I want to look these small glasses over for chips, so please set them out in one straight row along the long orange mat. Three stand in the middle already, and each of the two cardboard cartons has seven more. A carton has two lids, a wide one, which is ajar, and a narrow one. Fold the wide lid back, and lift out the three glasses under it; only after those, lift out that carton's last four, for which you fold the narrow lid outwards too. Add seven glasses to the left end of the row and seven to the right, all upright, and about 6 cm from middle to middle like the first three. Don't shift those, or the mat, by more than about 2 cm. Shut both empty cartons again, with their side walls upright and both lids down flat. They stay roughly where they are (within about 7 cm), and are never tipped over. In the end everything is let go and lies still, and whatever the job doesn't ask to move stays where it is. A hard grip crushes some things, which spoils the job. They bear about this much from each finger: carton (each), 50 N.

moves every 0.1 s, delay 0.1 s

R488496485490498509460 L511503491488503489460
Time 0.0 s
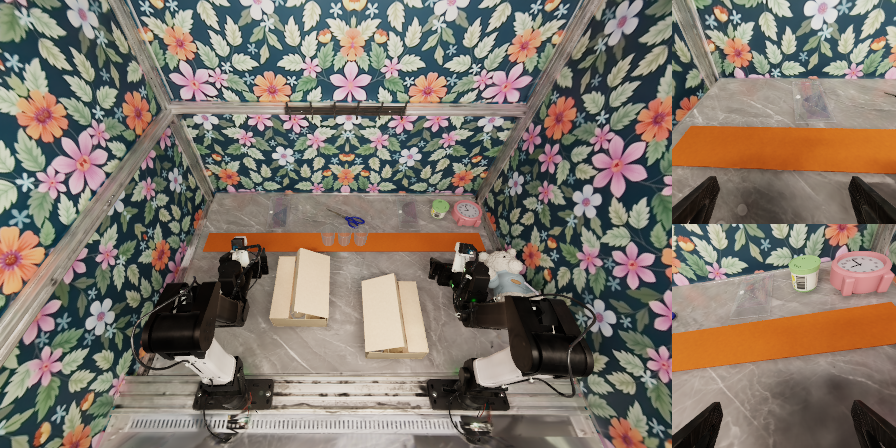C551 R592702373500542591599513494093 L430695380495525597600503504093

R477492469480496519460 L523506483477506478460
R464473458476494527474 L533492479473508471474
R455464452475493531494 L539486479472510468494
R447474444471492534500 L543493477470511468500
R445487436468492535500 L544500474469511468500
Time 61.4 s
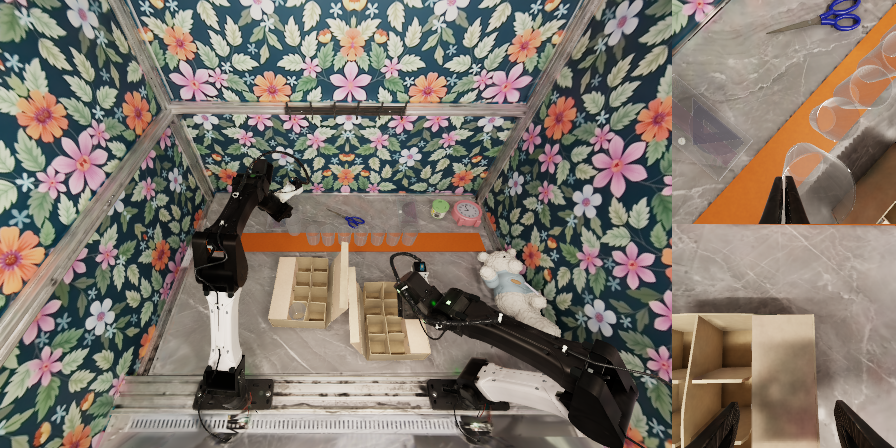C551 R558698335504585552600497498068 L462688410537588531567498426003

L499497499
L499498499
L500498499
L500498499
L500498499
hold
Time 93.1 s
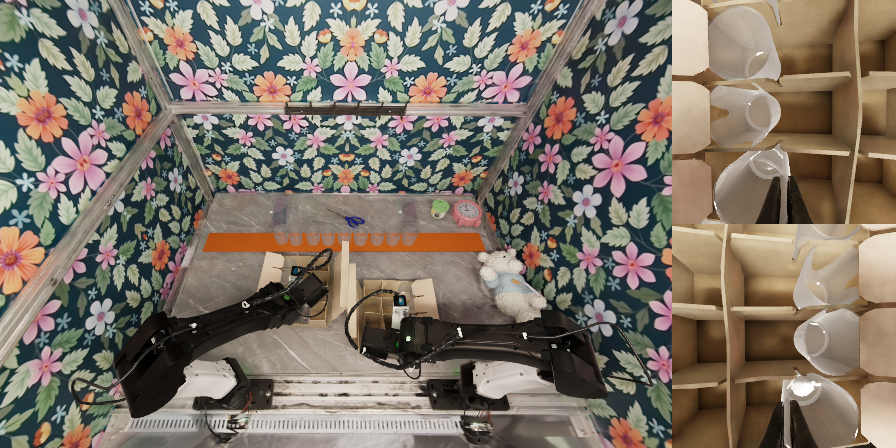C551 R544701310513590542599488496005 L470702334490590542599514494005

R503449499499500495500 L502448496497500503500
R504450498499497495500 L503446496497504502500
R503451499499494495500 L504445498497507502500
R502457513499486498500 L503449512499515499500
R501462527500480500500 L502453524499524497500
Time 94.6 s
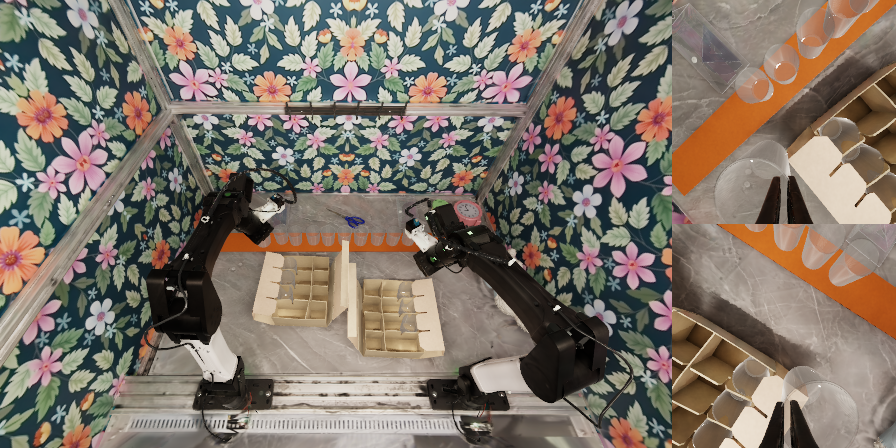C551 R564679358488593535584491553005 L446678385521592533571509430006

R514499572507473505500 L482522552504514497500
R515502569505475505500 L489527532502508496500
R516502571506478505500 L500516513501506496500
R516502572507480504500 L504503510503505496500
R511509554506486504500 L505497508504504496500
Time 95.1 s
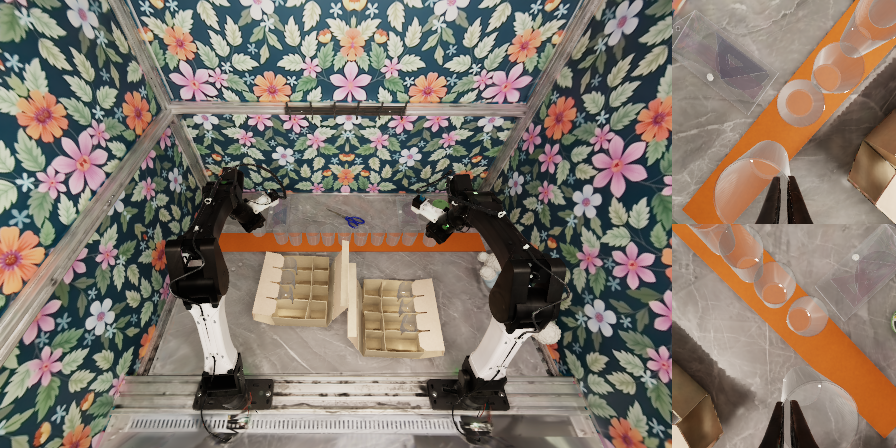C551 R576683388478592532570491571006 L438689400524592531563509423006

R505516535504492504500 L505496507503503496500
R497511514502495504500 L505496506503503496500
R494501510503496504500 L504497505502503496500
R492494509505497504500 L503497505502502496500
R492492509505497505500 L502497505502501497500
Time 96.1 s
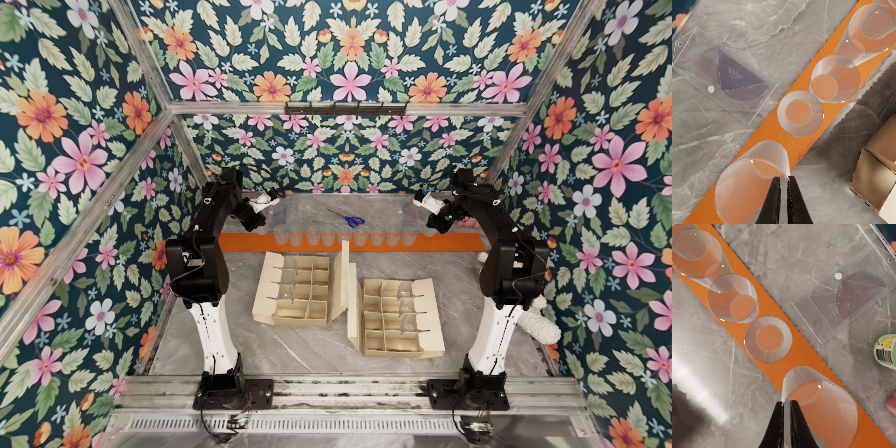C551 R580689399473590533564491577006 L440688402529590532561509422006

R499498501
hold
hold
L500501498
L500501498
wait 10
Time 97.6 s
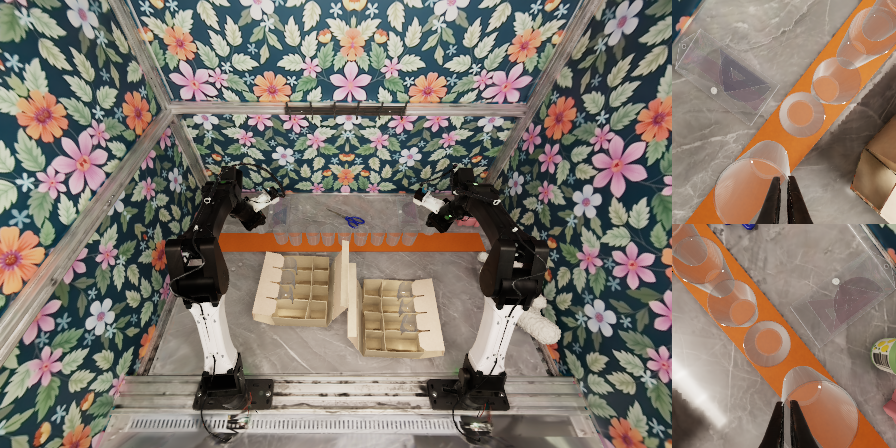C551 R579688400472590534564491577006 L440688402529590533561509422006

hold
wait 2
R501511506501500500500 L499511505
R501522511503500501500 L498522510501500502500
R501533510502500501500 L498533510500500502500
R501546504499500501500 L499541508
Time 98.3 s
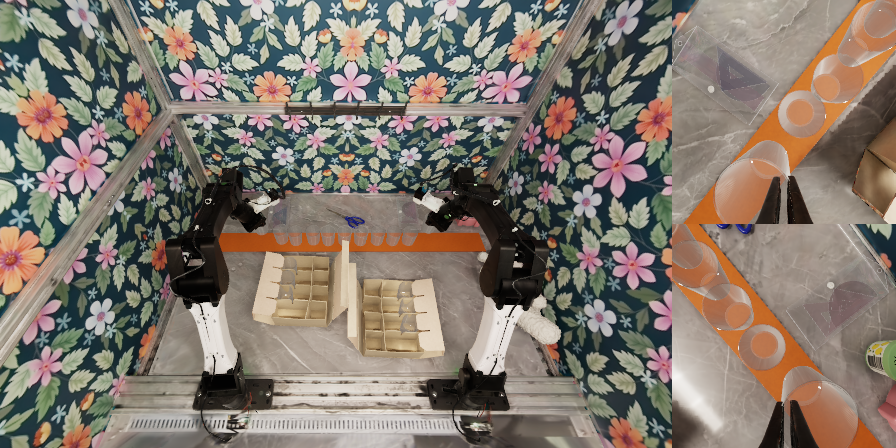C551 R580689402472589537564488576006 L439690402528590533562509422006

R500545499496500501500 L500538505499501501500
R500537497496500501500 L501530504499501500500
R499526498 L501519506
R499522497 L501515506
R499521495 L502515502
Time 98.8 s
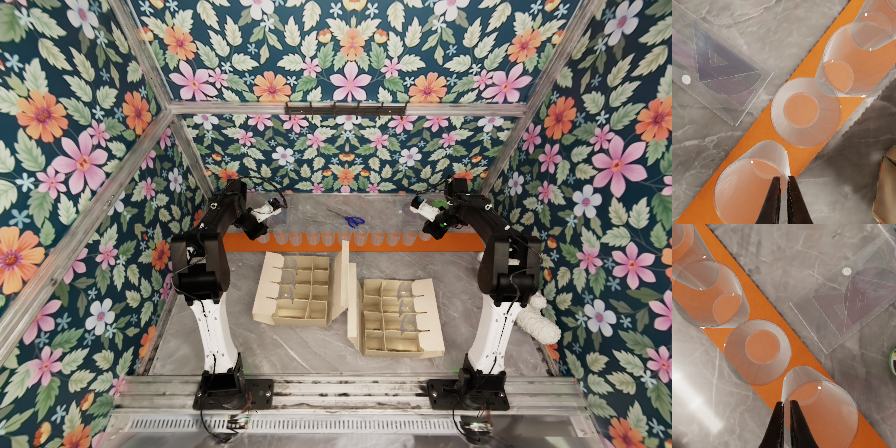C551 R580700402472590535564490577006 L439701402527591530562507422006

R500521492 L502515500500501500500
R499518493497499501500 L502512500
R499513494 L502507501500500500500
R499510493497499501514 L502505500499501500514
R499511490495499501511 L502505497497501500511
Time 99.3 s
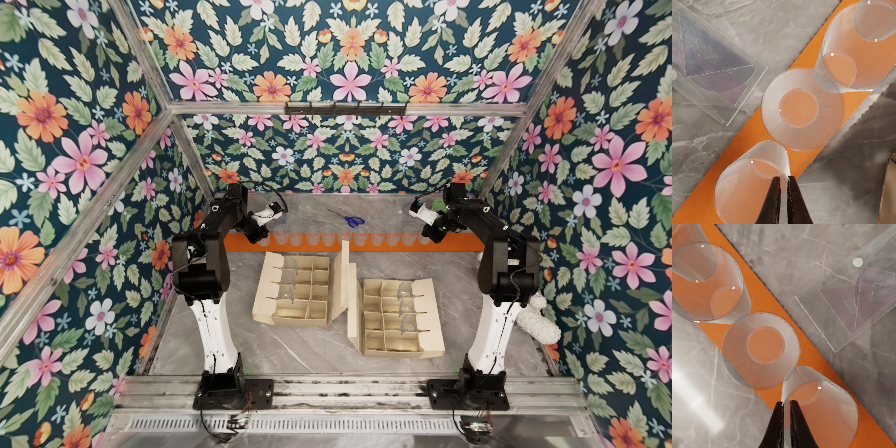C551 R579703401472590534564491577008 L439705401528591530562507422007

R499499487493499501506 L503492494495501499507
R499486484492499501500 L503480491493500499500
R500469490494501501500 L501462498496498500500
R501457495497503501500 L499453503499496500500
R499455490500511501500 L503453496502485500500
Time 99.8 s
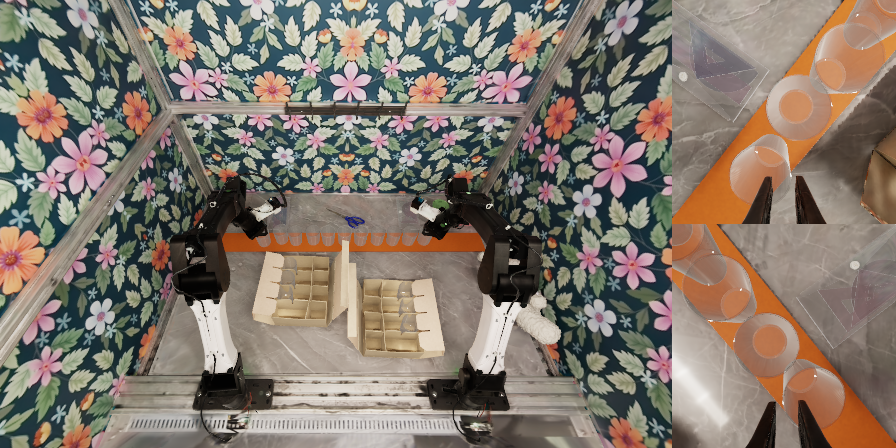C551 R579697400472591532564493577017 L439697401527592528562506422017

R497458482502520501500 L507457488504474500500
R490472458502530501500 L517469463505464500500
R483485440501537501500 L527476450508458501500
R479499426500539501500 L533487437507456501516
R481503427500541500500 L531493436507454501516
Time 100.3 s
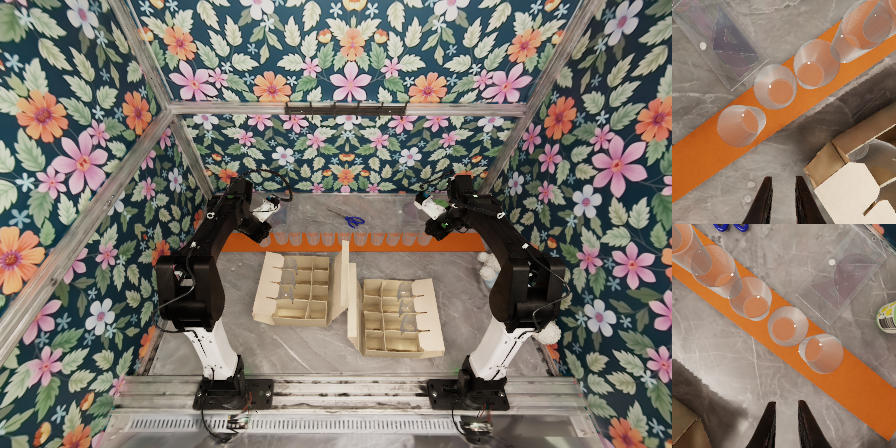C551 R575684386482590540581491558017 L445686386515592536583508445020

R485506428501541499515 L528500437507455500509
R487507428501540499515 L526504436506456500500
R489510427502538499509 L529508441507461498500
R491512426501537498500 L532510446508464496500
R492515426501535498500 L521522460505477499500
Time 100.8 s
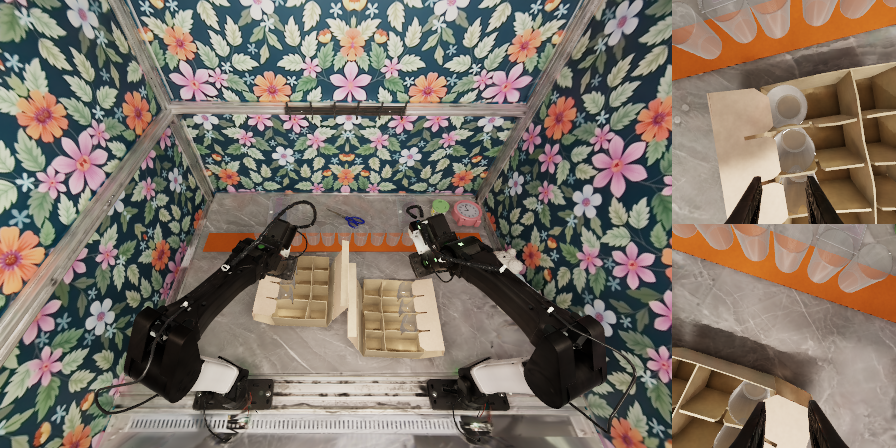C551 R562684355497589545596490526031 L463688356499591542598510482032

R492516427501534498500 L510532474501488501500
R490520432502532500500 L497524492501492502500
R486522438503531502500 L496510502503494502500
R496530458502521499500 L500499508504496501500
R505538475500512495500 L499498507504497502500
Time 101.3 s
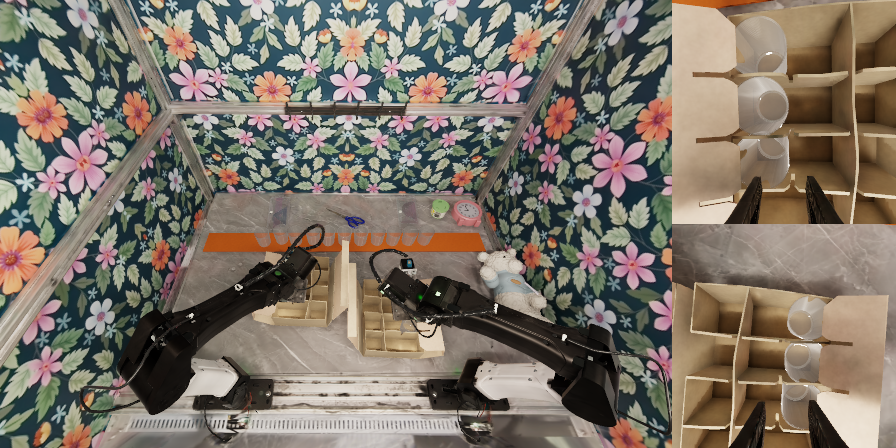C551 R547688327504590544600494503031 L467697345494591541599509493032

R513531492501508494500 L499499505503498502500
R511519499502505495500 L498499505502499502500
R507507502503503497500 L499500503
R507505503503502497500 L499500502
R509506501502502496500
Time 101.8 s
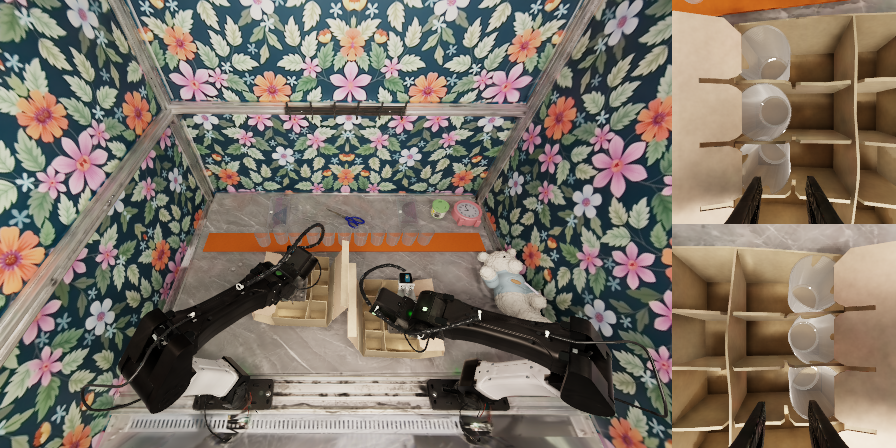C551 R547696322508590542600493495031 L467697346493590543599510495032

R509506501502502496500
R509505500502502496500
R506503500501501497500
R504502500
R502501500
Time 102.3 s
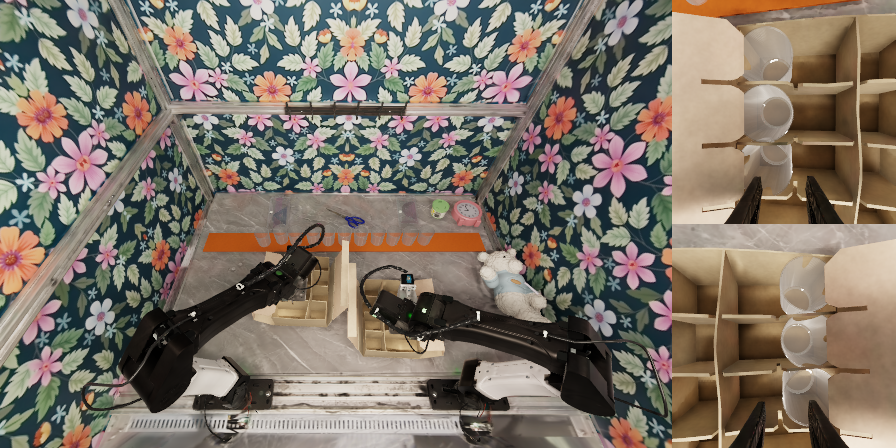C551 R549697323511589544599491493031 L467697346492590543599511496032

R502501499
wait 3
R497509501500499501500 L504506506503501499500
R494518503501499502500 L508514511505501498500
R495523502501499501500 L505521507503501499500
R495521502 L500527500
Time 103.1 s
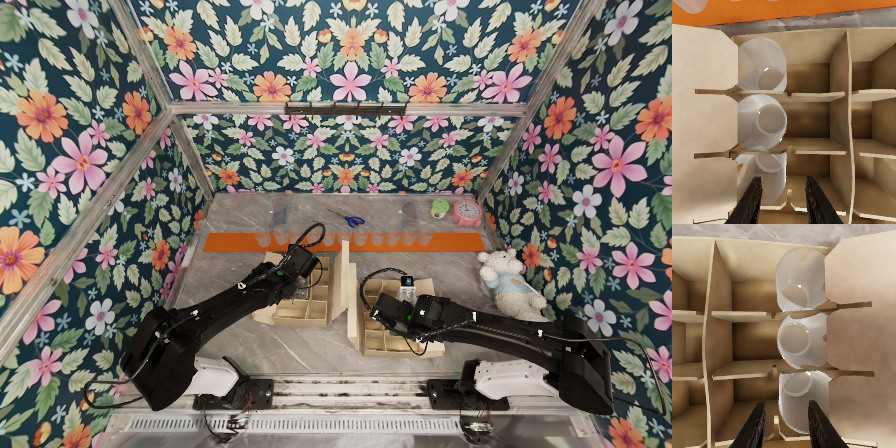C551 R550701322513589544599489493031 L468698349494589546599509496032

R495513502501499502500 L496522496499501502500
R496507502501499501500 L496516495498500502500
R496503502 L497510496
R496501502 L496508496
R497500501 L496507496
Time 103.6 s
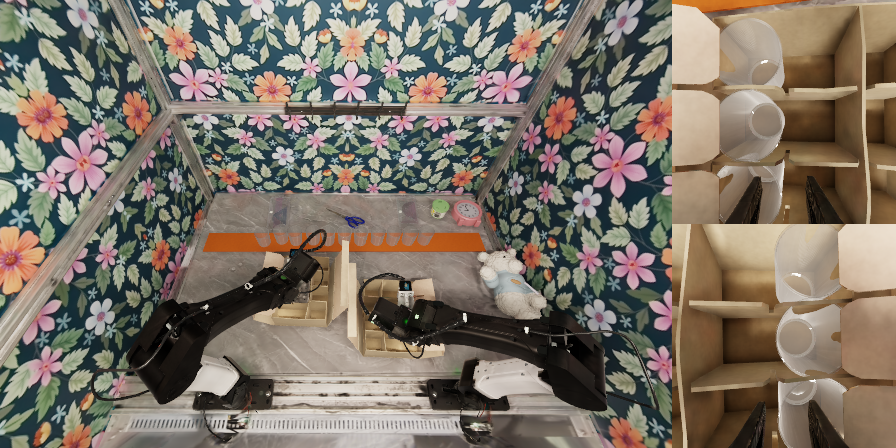C551 R550706322513589543599488494031 L468703348493589545599510495032

R497500501 L496507496
R497500501 L496507496
R497500501 L496507495
R498500501 L496506496
L497504497
L499501499
hold
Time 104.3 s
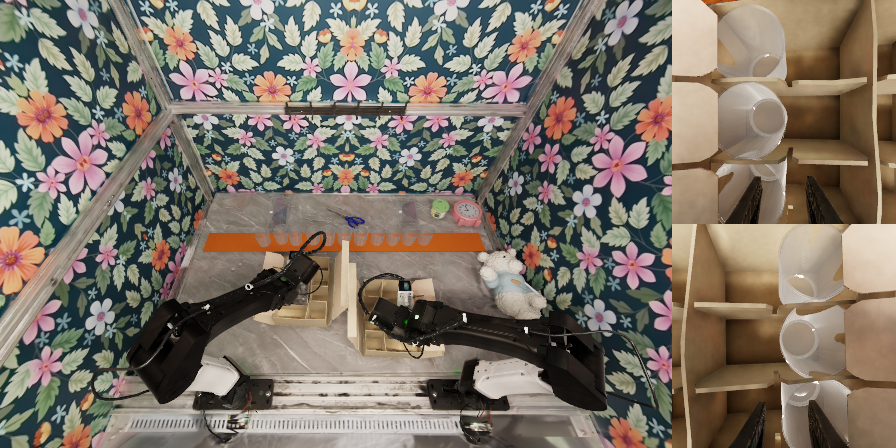C551 R550706323513589544599489494031 L468705347493589544599511495032

hold
R500500500500499500474 L500500500500500500474
R500500500500499500474 L500500500500500500474
R500500500500500500488 L500500500500500500487
hold
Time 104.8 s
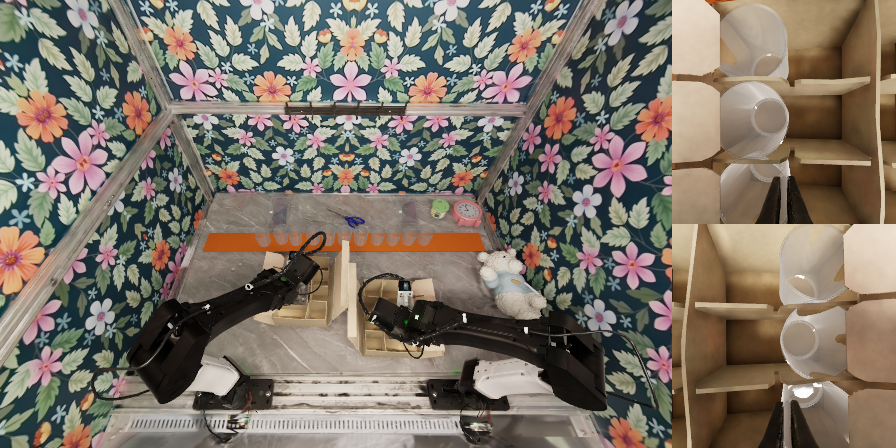C551 R550706323512589544599489494006 L467705347492589544599511495005

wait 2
R500499500499500500505 L500500499500500500506
R501499500499501500500 L499500499
R494498499 L505499498500499500500
R487497499 L511498496499499501500
R487491499498500498500 L511494496498500502500
R488486499498500498500 L510489496496500501500
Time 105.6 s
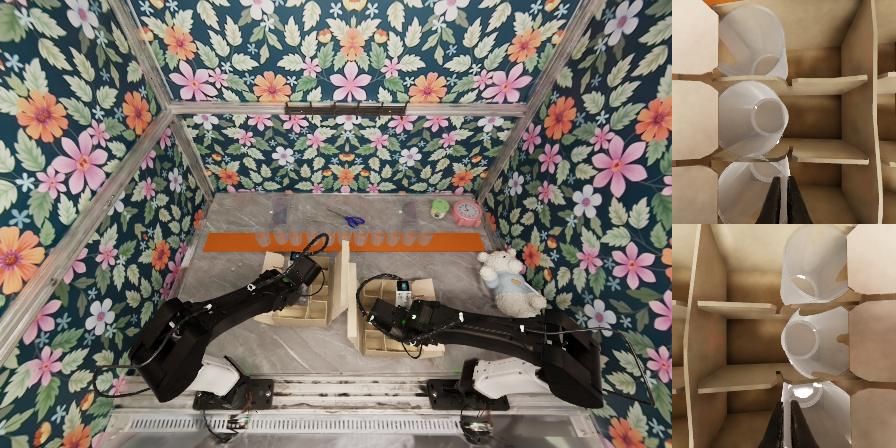C551 R548706323515589544599486496006 L469705347489589545599515495005

R492472500498501498500 L508476496495500500500
R496462499497502498500 L505463498496499501500
R497453499497502498500 L505452498497499501500
R499449497497502497500 L503448495497499501500
R498448497498498498500 L503447494497502500500
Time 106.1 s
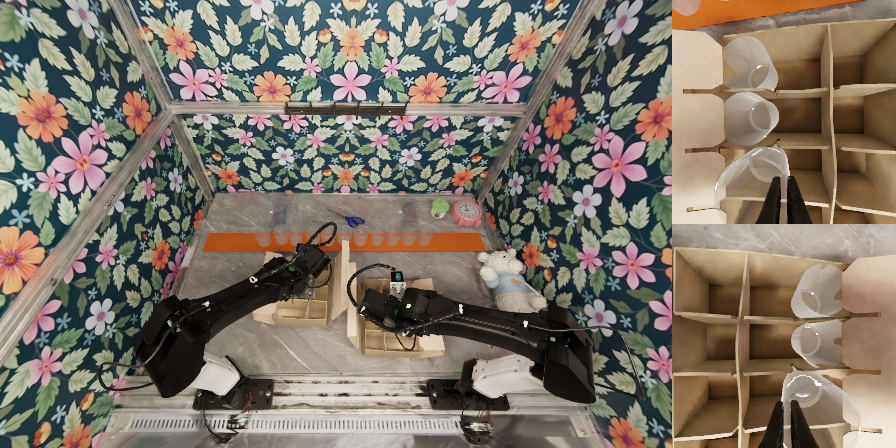C551 R544693324515589543599486496006 L473694348490590543599515493005

R496449498498494498500 L503447495497505500500
R499456513498485501500 L499449508499515498500
R502461529499478504500 L495452519500524496500
R516474549500470505500 L477467535501532495500
R521480562503463507500 L465476547504537494500
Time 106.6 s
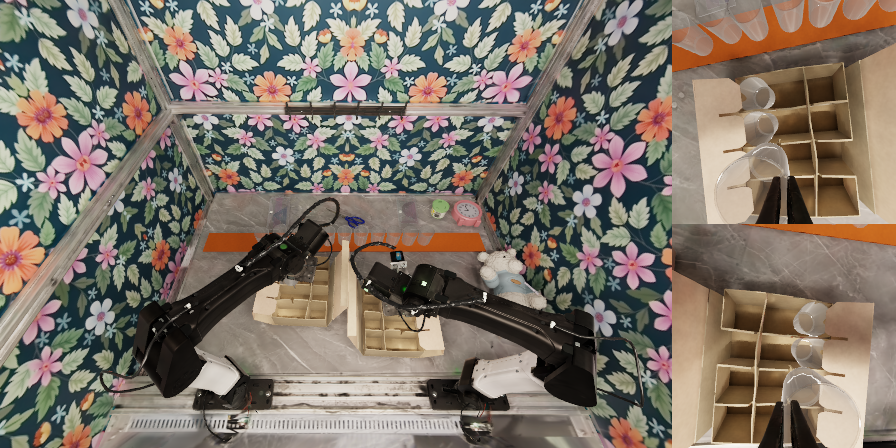C551 R544677330508590543599488506006 L473677353497590543598512482005

R526488567505458506500 L458484550504542495500
R527495566505454503500 L460487551505546496500
R527499566505453501500 L462490553506547497500
R526500568506454500500 L462492554506547497500
R525501570506458502500 L460496555506542497500
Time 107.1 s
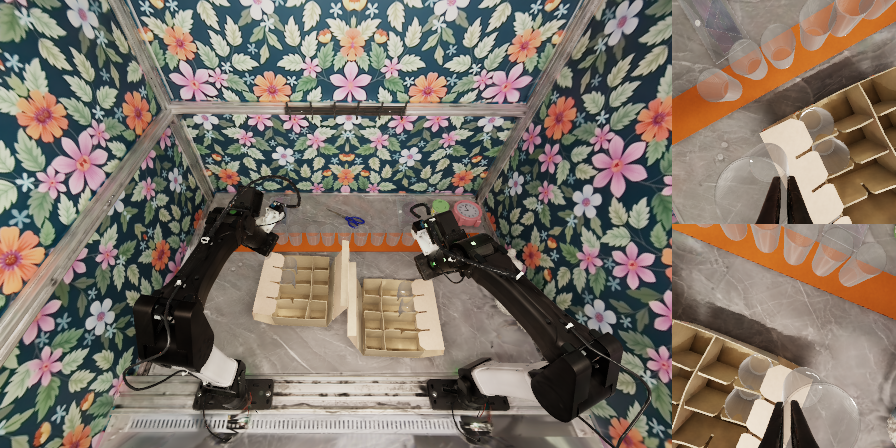C551 R566677354493591540592490538006 L449676373514592537585508448005

R526498572508462503500 L459499554505536497500
R527498571507466505500 L460506554506528497500
R529499568506469505500 L459511555506521497500
R531500571506472505500 L471517540504513496500
R533501571506475505500 L483521526503508496500
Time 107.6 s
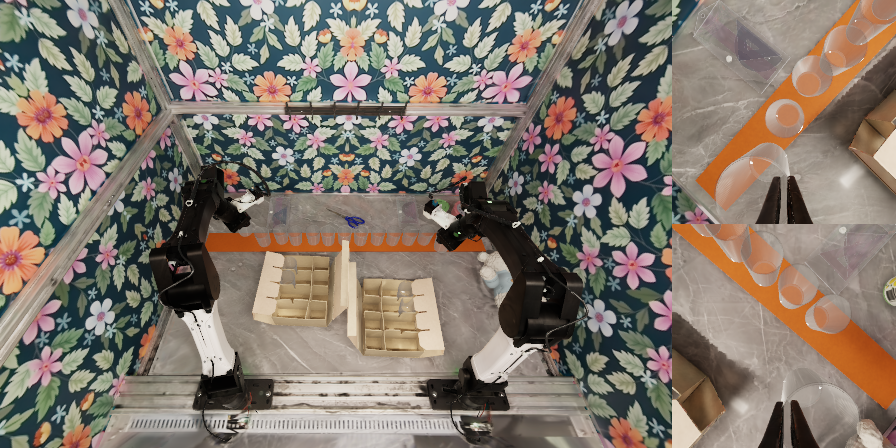C551 R584683381481592534574491566006 L427683398524591534566510425005

R524508555506483505500 L498512509502505495500
R515517538504490505500 L504499506503504495500
R502511515503493506500 L506494505504503495500
R495501511503495506500 L506494504503503495500
R493491510505496506500 L506494504503502495500
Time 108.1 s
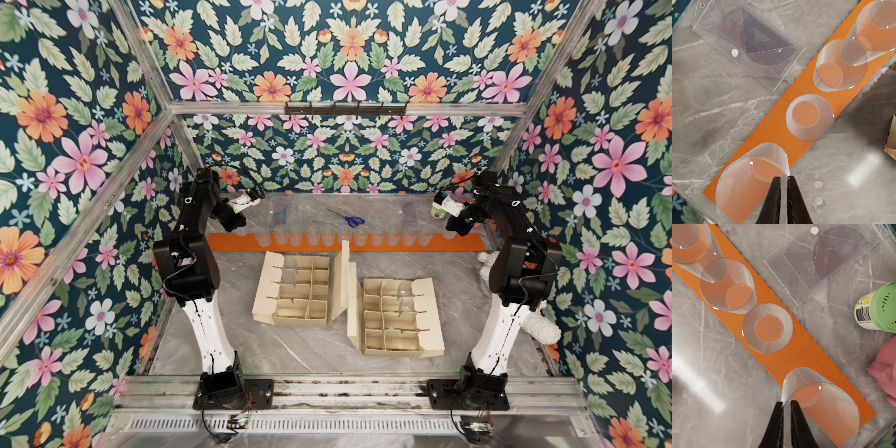C551 R596691397477592531565491575006 L423689401525591532563509423005

R492488510506497505500 L506494504503502495500
R493490509505497505500 L505494503503501496500
R493491508505498505500 L503495503502501497500
R495491508504498505500 L501496502
R495494506503499503500 L499497501
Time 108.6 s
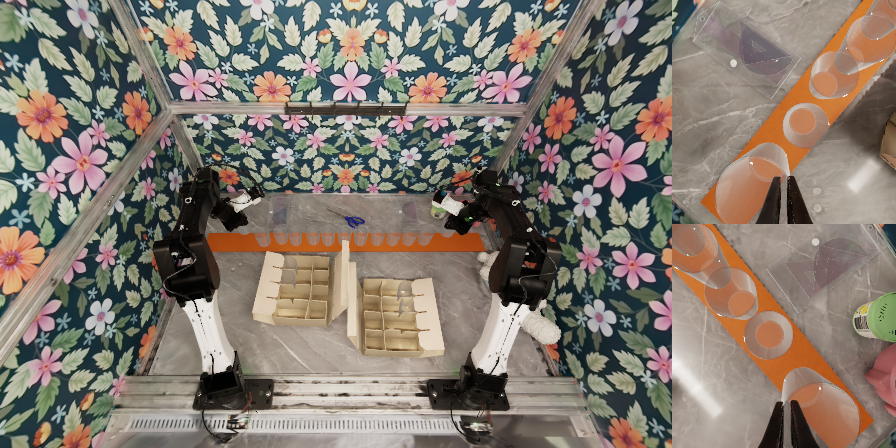C551 R595689399474591533564490576006 L425688402530590533562508422005

R497496504 L498498501
L498499500
R501502499
R501502499
R501502499
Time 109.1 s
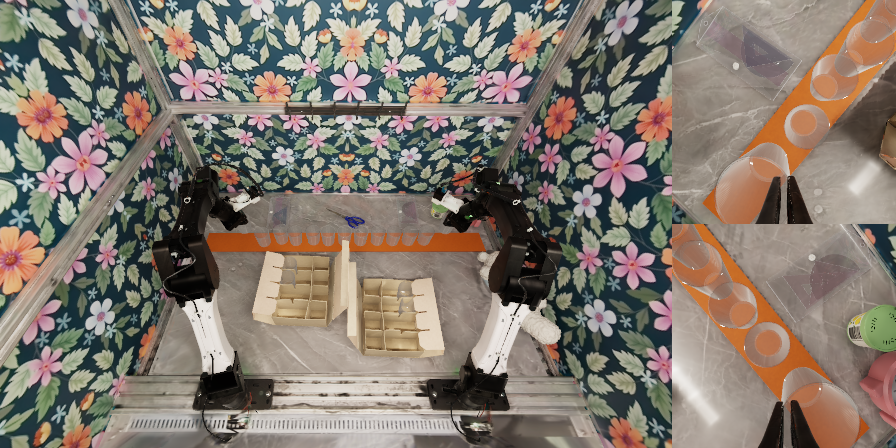C551 R594688400471589535563490577006 L425687402530589534562508422005

R500502499
R500502499
R501502499
R501502499
R501502499
R500502499
R501502499
R501502499
R501502499
R500502499
R500502499
R501502499
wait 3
R501512505501500501500 L498512505502500501500
R501523510 L496523510504500501500
R501534509 L496535508502500501500
R500537507500500501500 L497542504
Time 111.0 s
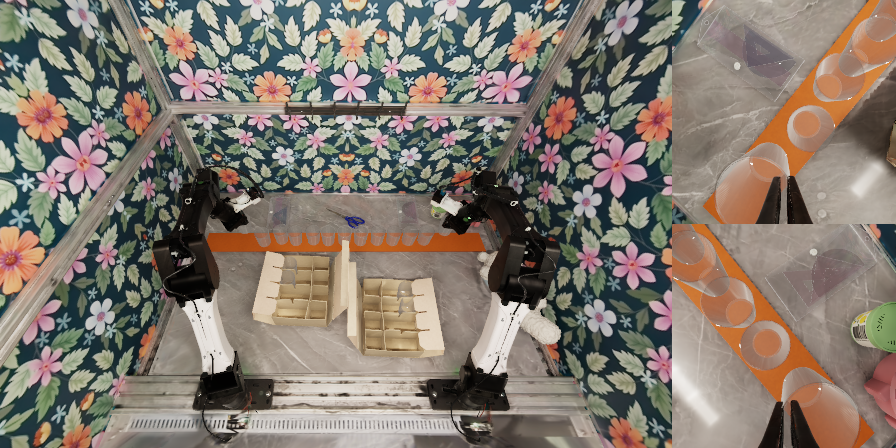C551 R594693401471589535563490577006 L425690403530589535562510422005

R500528503 L498536501500500500500
R500518504502500501500 L498528499500500500500
R500509504 L498517501
R500506504 L498513500
R500506501501500501500 L499513498500500500500
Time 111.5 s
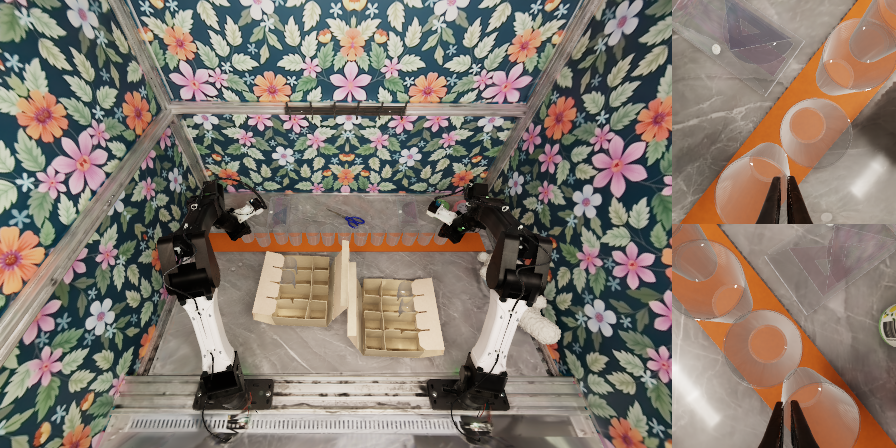C551 R594705401471590533563492577006 L425702403530589533562508422005

R499506498 L500513495
R499504498 L500510495
R499504497499500501500 L500509495499499499500
R499504495498500501514 L500506493498499499514
R498505492496500502510 L501505492497499499512
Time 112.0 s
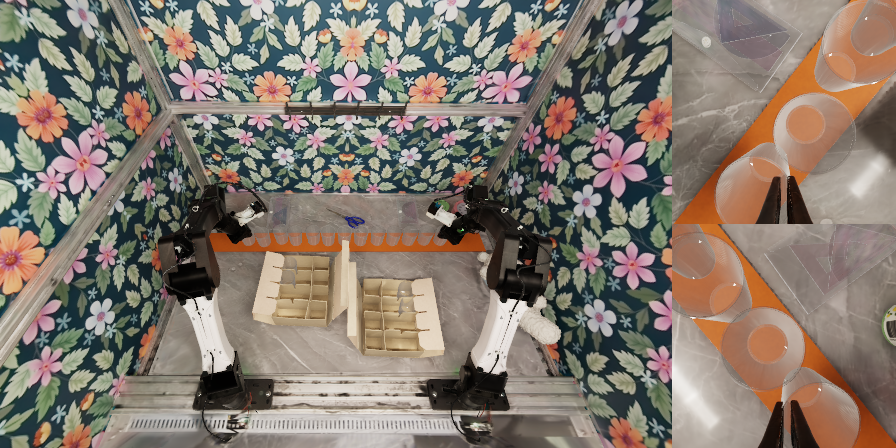C551 R594705400471590534563491577010 L425705402530590532562507422009

R498493489494500502506 L502492489495499499507
R497479487493500502500 L503479486493499498500
R499461493495501502500 L500462492496497499500
R501447500498503501500 L497450499499495500500
R498445499503511501500 L503450498503484500500
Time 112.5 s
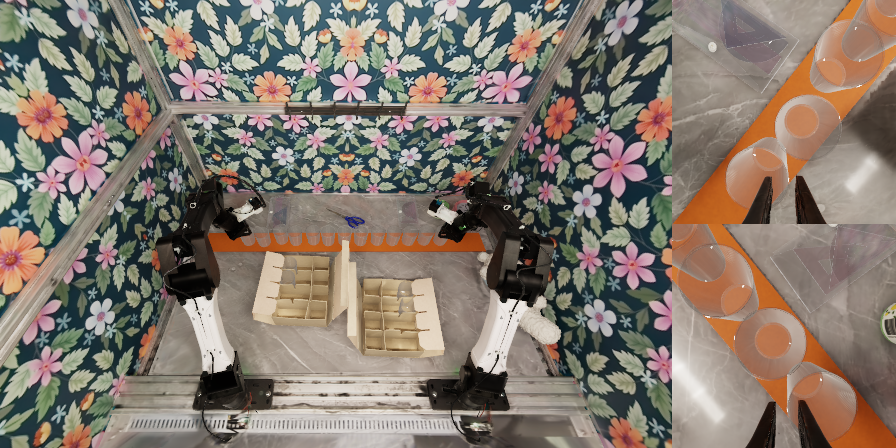C551 R594700400471590531563494577017 L425698402531590531562506422017

R494450493505519501500 L510452493506473500500
R483464470505529501500 L529466473506463500500
R473469458508536501500 L544472463510458500500
R465477446508539500500 L554483453510455500516
R465480446508541500500 L552489451510453499516
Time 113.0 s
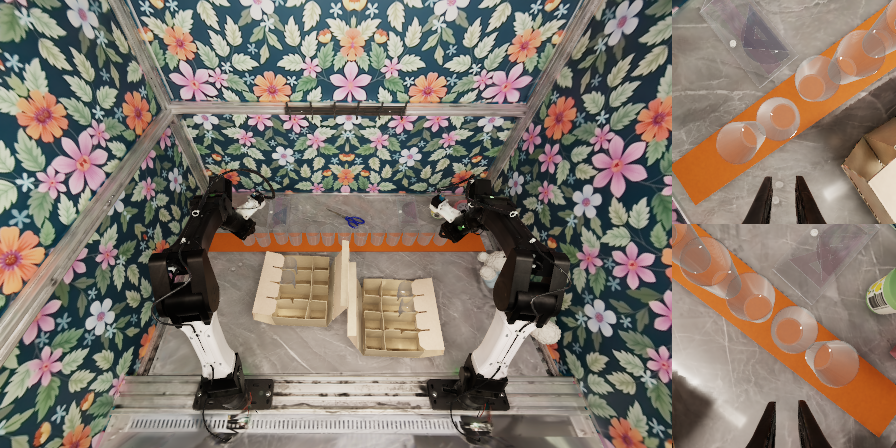C551 R588689388480590538581493559017 L435687391517590540582509444020

R470485447508541500515 L547496452510453498509
R473491446508541500515 L545501452509455498500
R475495444508538500509 L546507455510460496500
R475496444508537500500 L548510459510465495500
R475497445508535500500 L532521469507477497500
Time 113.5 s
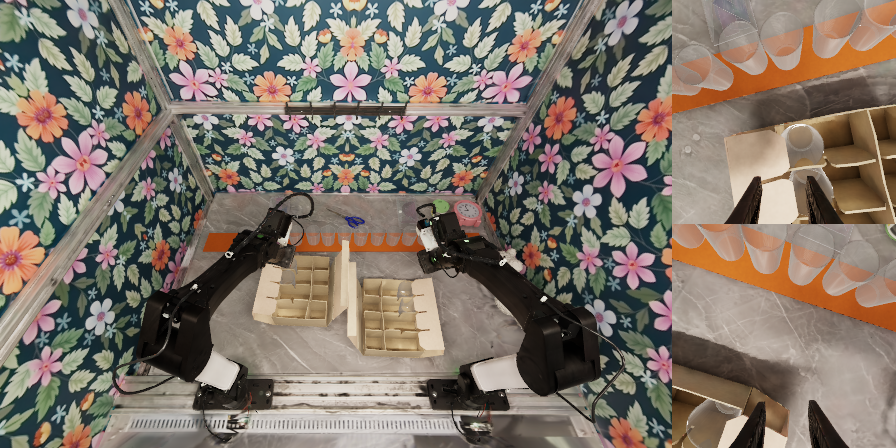C551 R569689361498589545596490525031 L462689368499588547597512480032

R475498445508534501500 L516529479504487499500
R474504449508531503500 L498521492503491500500
R472507453508528505500 L494511499504493500500
R484516468506519502500 L496501504505495500500
R495524482503510499500 L496501503504496501500
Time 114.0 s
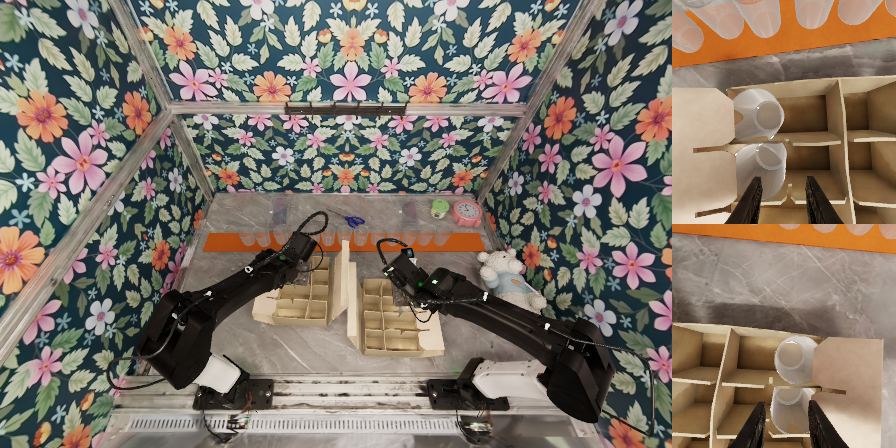C551 R550692339506587549600492502031 L469697360496588548599510490032

R507519495502507497500 L495502500503497501500
R506507502503505498500 L495503499502497502500
R502495506505504501500 L495502499502497501500
R502493506505503500500 L497499500
R503494505504502500500
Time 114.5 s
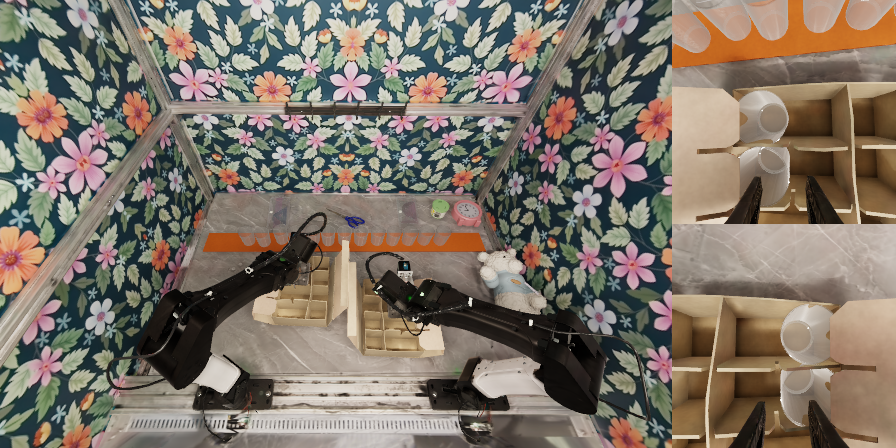C551 R550699335510588547599490496031 L468697360493587549599511494032

R503494505504502499500 L500498500
R503494504504501499500 L501498500
R502495503 L501498499
R501496502 L501498499
R500497501 L501498499
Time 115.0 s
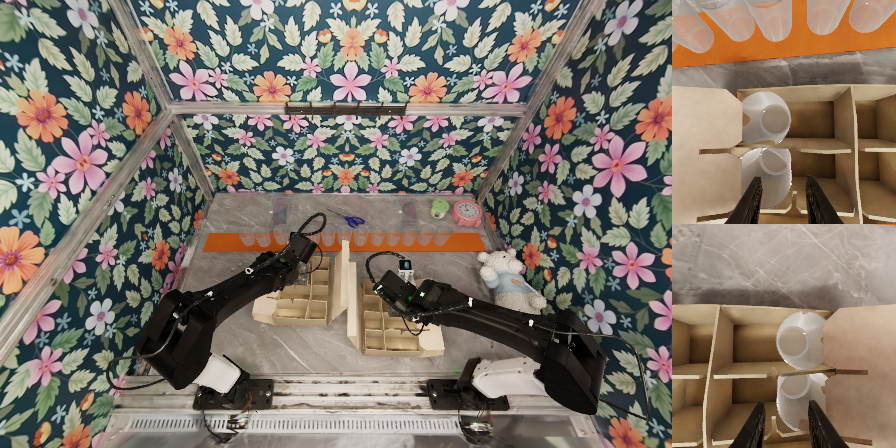C551 R551698336512586549599489495031 L468697360493586550599511495032

hold
hold
hold
hold
R494507502500500502500 L502508502500501500500
R489514505501501504500 L504515505501502499500
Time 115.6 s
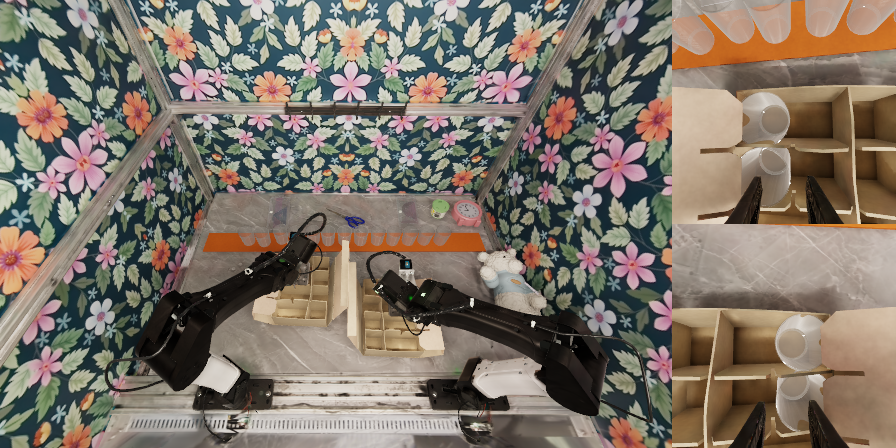C551 R551698336512586550599489494031 L468697360493586551599511495032

R491520503500500503500 L503521504
R496526500499500500500 L502523503500501500500
R500522497498500499500 L501520502498501501500
R501517496497500498500 L501516501497501501500
R500510497 L501511501
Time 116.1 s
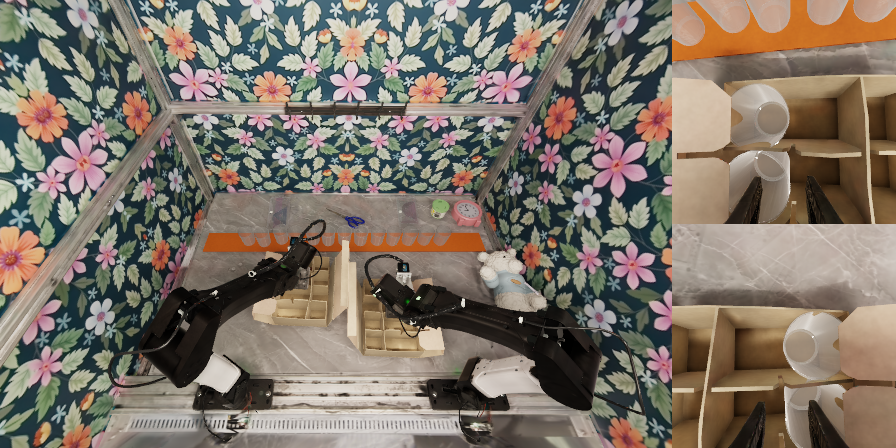C551 R549703337511585551599491494031 L468703360493586551599511495032

R500508498 L501509500
R500507497 L501508500
R500507497 L500508500
R500507497 L500508500
R501507497 L501508500
R501506498 L501507500
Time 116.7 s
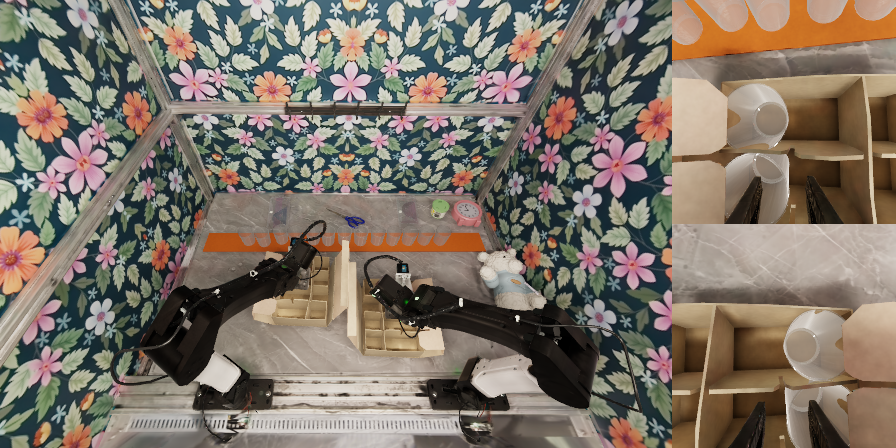C551 R549704337512585551599490493031 L468704360493586551599511495032

R501504498 L501504500
R500502498
hold
hold
hold
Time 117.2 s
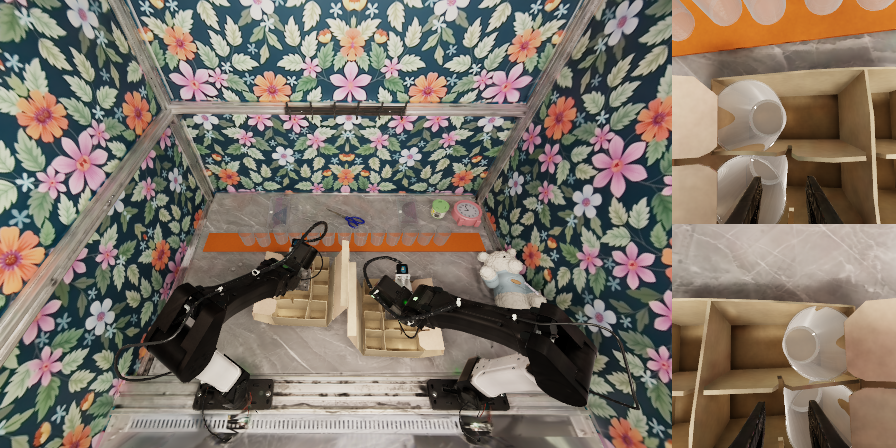C551 R550705337512586550599490494031 L468705360493587549599511493032

R500501499500499500474 L500500500500500500474
R500501499500499500474 L500500500501500500474
R500500500500500500488 L500500500501500500487
hold
hold
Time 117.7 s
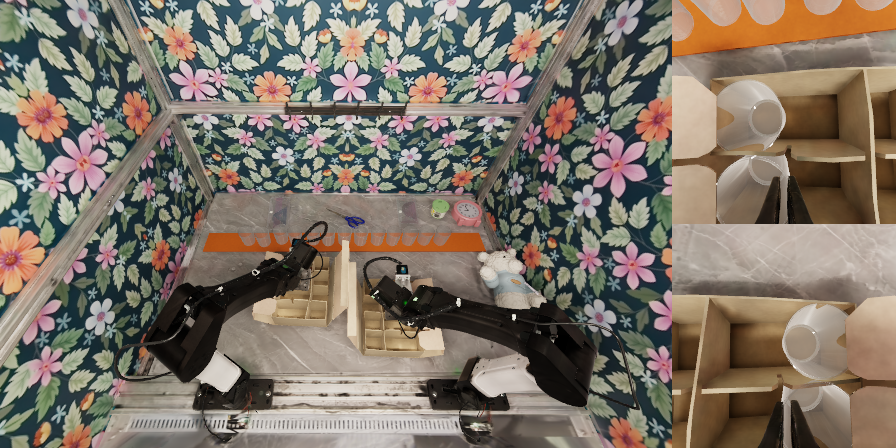C551 R550705336512586550599489494006 L468705360494587549599511493006

hold
R500500500500500500505 L499500500500499500506
R501500500 L498500499
R494499499 L504499498500499501500
R487497499499501499500 L511498496499499501500
R488492498498501498500 L510494496498499502500
R489488498497500498500 L510490496496499502500
R495474498497501498500 L507476496495499502500
R499462499498501497500 L504464496495499502500
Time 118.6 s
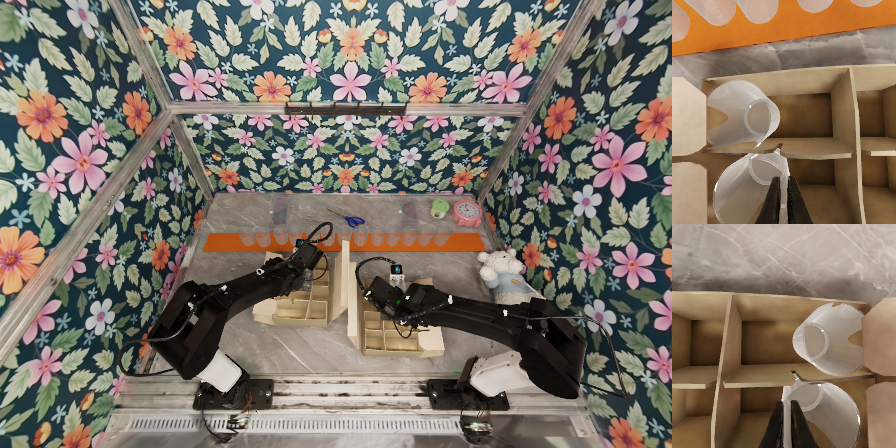C551 R546703336514587548599487495006 L471704359491587548599514492006

R498451500499501497500 L503452497497499501500
R499446499 L503447495497499501500
R501444498500500498500 L501444494
R503444499 L499442493499499500500
R512449511501503500500 L488445503501493499500
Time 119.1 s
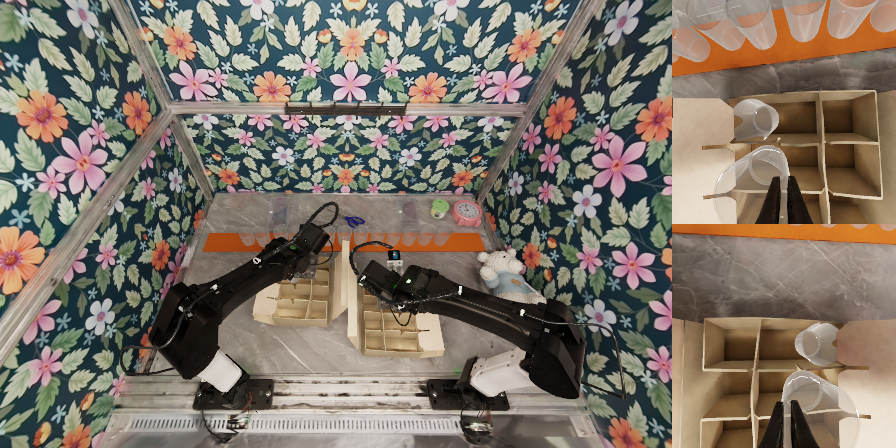C551 R542687337513587547599487495006 L474688361491588546599514492006

R518452523502507502500 L478448511502488498500
R533469541503513502500 L460462525503480498500
R544481553503517501500 L445478537503472499500
R550494558502519499500 L436496540500469501500
R549498560501519499500 L434502540498468502500
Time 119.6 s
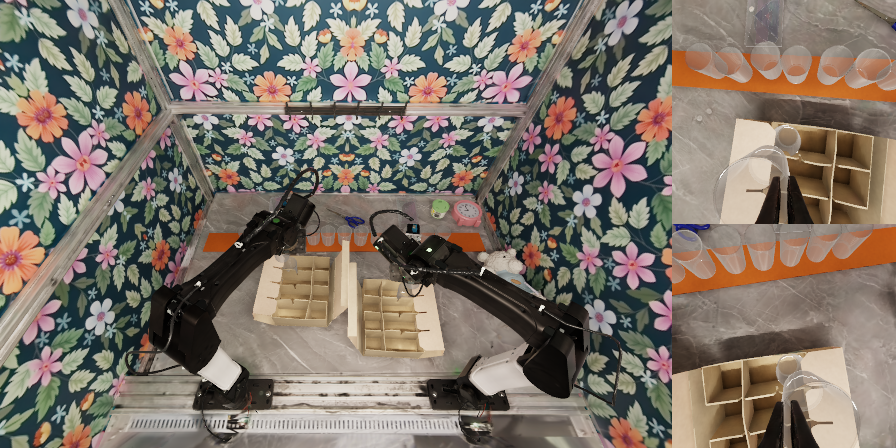C551 R556675351521587545596490474006 L461674373483587546598511517006

R547497561502517500500 L435498541500469501500
R547496562503516501500 L435494541501469501500
R549497561504515500500 L436496541502472502500
R549500560503514500500 L436501539501474502500
R550502559502514499500 L436507535499477503500
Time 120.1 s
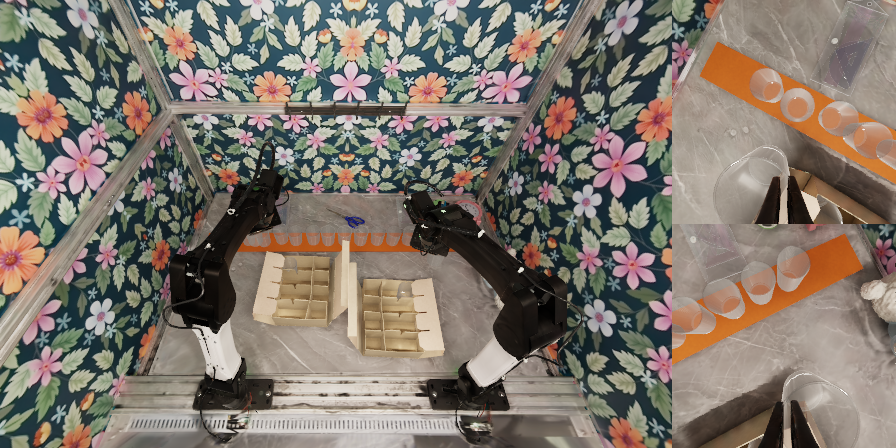C551 R575678372532587537586489451006 L438677391469587537587510549006

R551502558502515499500 L435511533498478503500
R552503555501515499500 L436511535499480503500
R554504550499515499500 L437510537501481502500
R554504552500515499500 L452515526501485502500
R553504555501515499500 L467521514500490502500
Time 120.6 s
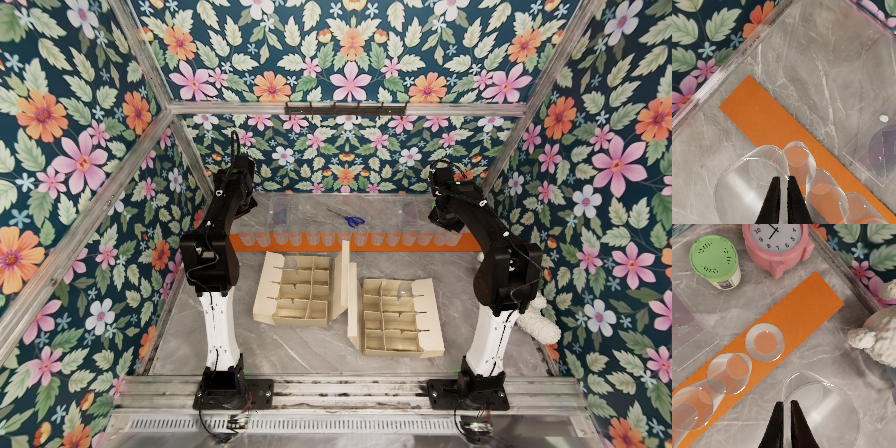C551 R597682395540587528573489433006 L414684409460587528571510570006

R540511543502511499500 L484515501498494502500
R528519527502508499500 L492506500499497503500
R515515506499504498500 L496500500500498503500
R508505503 L496498500500498503500
R505499504 L496498499500498503500
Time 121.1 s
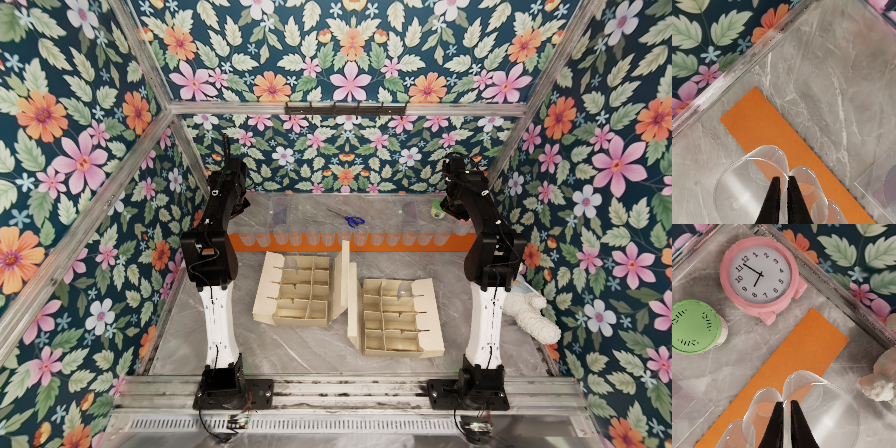C551 R610688408543587524564489424006 L408689411459587525567511574006

R505498504 L496498498500498503500
R505498504 L497498498
R505498503 L498499499
R505496503
R504495503
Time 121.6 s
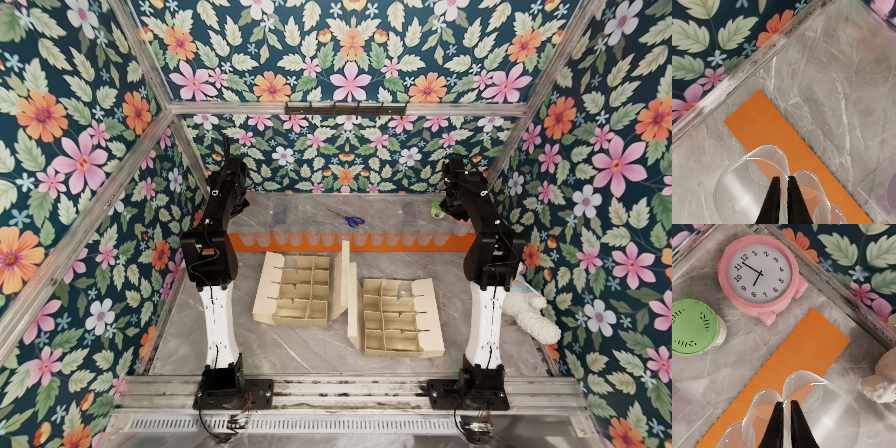C551 R610689408543587524564489424006 L407689411456586525565512575006

R502496502
R501498501
hold
hold
hold
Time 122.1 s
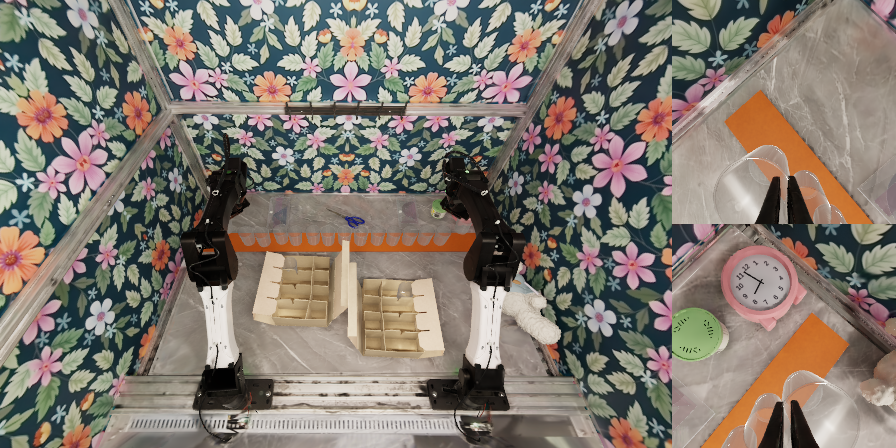C551 R611688409545586525564489423006 L407688411456586525565512575006

R501512506503500502500 L501511506502500497500
R502523514507499503500 L501522513505500496500
R502535510505499503500 L501533511504500495500
R501536504503499503500 L502538508503501495500
R500522503503499503500 L502530506503501496500
R499514502503499502500 L501521505503501497500
